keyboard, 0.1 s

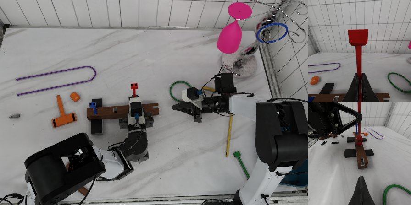R 125 780 349, -95 32 4, 4 0 100, 0. L -17 703 341, -10 -3 99, 99 -1 10, 8. Camera 849, 6 90 42, 100 -6 0

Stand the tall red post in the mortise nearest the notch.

L> f2 x8
